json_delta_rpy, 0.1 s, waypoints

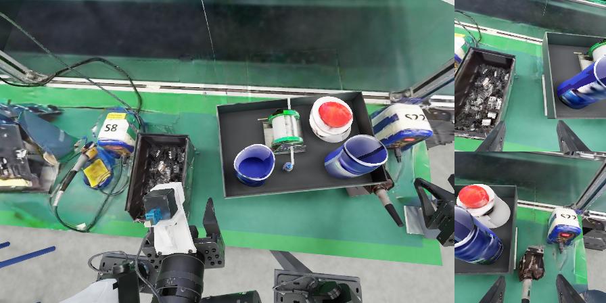R 253 -349 250, 77 11 -63, 17 -98 3, 54. L 182 56 249, 76 7 -64, 17 -98 10, 54. Camera 186 -17 626, 25 6 -97, 8 -100 -4

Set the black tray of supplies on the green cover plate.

{"right": {"position": {"x": -3.9, "y": 4.7, "z": -3.6}, "rotation": {"roll": 1.8, "pitch": 1.3, "yaw": 0.0}, "grip": 0.58}, "left": {"position": {"x": -3.2, "y": 4.0, "z": -3.1}, "rotation": {"roll": 1.7, "pitch": 1.6, "yaw": -0.3}, "grip": 0.58}}
